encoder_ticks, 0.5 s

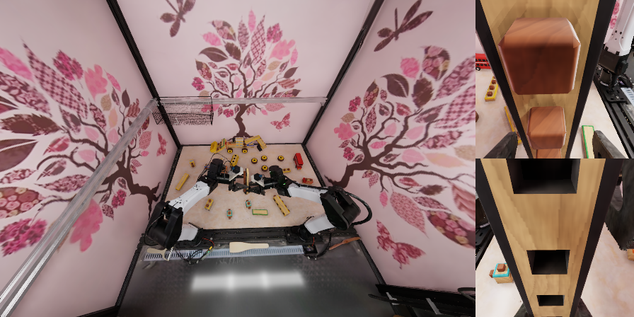R joints 32 86 39 15 -53 -26, 234 -2 150, 1 95 -31, 100 -1 -1, 31. L joints -26 77 47 2 64 25, 232 19 227, -6 -97 -22, -100 5 1, 59. Camera -140 80 871, 64 -3 -77, -4 -100 0
2410,3022,2488,2221,1444,1754,31,1751,2924,2582,2068,2773,2334,59

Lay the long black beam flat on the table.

2411,3022,2487,2219,1442,1753,0,1748,2929,2590,2091,2756,2322,58
